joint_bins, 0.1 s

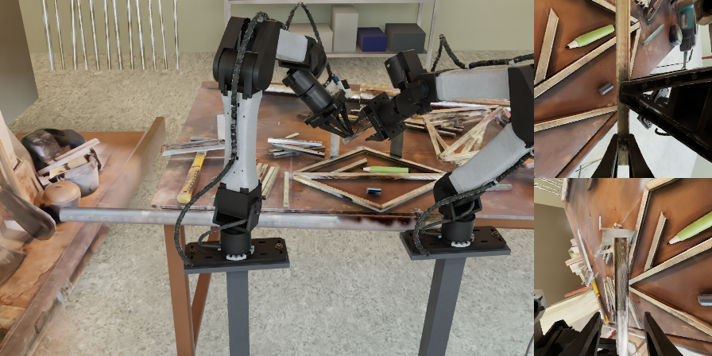R joints 24 55 36 -23 -8 75, 265 -90 154, 62 42 -66, -46 -49 -74, 45. L joints -31 96 75 -55 41 0, 239 -43 159, -18 -66 -73, -52 -57 64, 11. Camera -933 259 710, 87 -8 -49, -10 -100 0

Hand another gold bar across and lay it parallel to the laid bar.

129 128 128 128 129 128 122 128 128 128 128 128 128 0
